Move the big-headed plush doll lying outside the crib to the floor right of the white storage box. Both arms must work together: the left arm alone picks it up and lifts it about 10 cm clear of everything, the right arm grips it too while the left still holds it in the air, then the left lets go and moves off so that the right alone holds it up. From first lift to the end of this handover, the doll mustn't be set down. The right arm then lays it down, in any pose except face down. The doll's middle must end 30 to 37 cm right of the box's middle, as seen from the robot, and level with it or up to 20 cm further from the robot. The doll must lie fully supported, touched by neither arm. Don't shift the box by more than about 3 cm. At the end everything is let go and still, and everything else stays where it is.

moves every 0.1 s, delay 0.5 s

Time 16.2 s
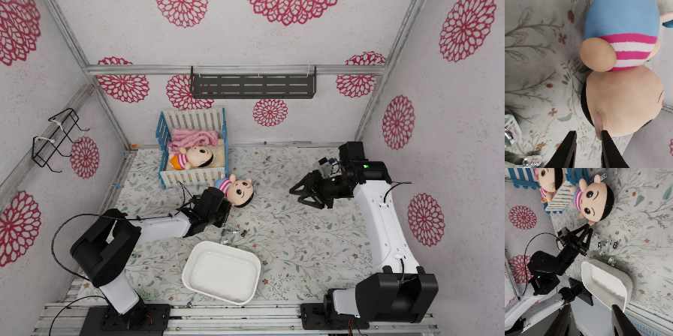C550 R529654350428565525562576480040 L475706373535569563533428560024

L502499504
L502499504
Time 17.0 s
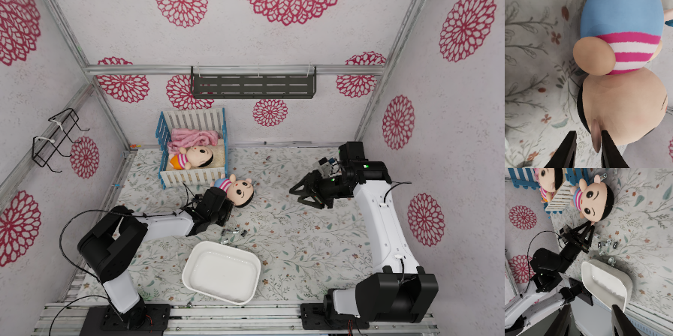C550 R529654350428565525562576480040 L477708375536568564532427560024

L499501500500500500494
L499501500500500500495
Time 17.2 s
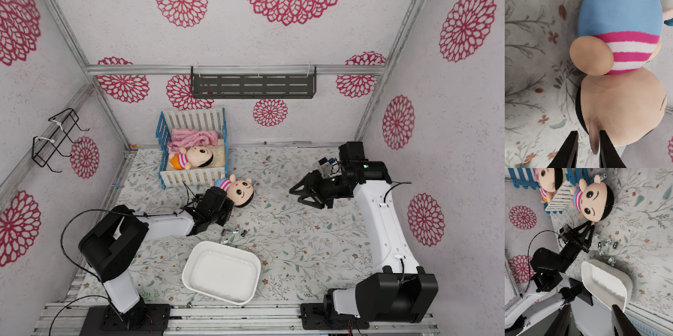C550 R529654350428565525562576480040 L477707376536568564532426559019

hold
hold
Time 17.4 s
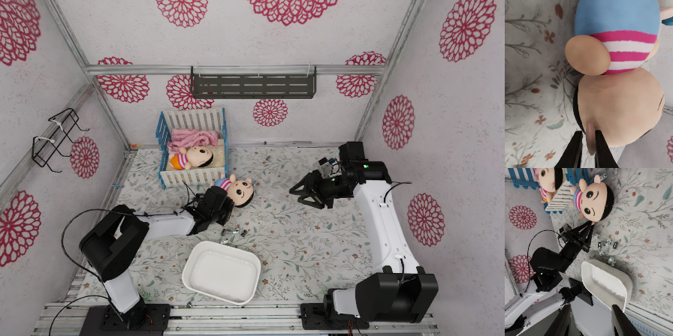C550 R529654350428565525562576480040 L478707376536567565532426559010

hold
L502489492500501500500
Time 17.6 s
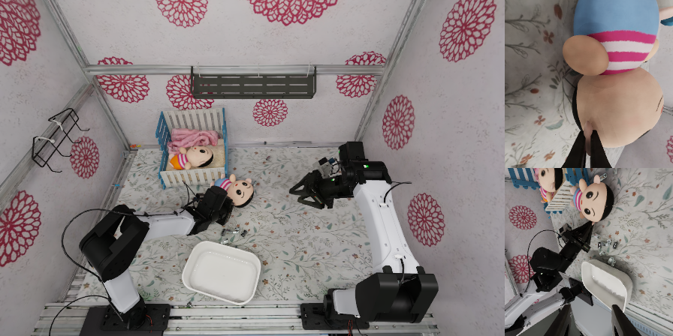C550 R529654350428565525562576480040 L478707376536567565532426559005

L505478484501502500499
L506473482502510498499
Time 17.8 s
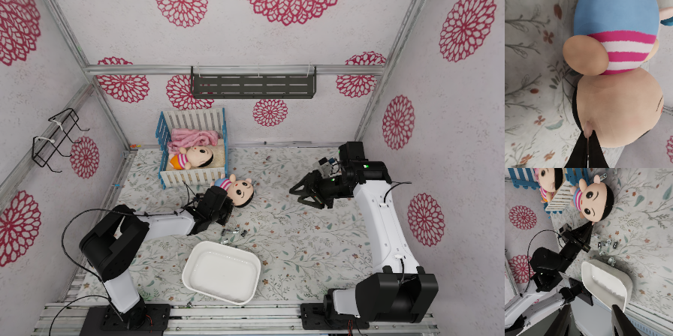C550 R529654350428565525562576480040 L478707376536567565532426559002

L506471483504517495499
L506474486505523493499
L506479488505526492499
L510477489507528491499
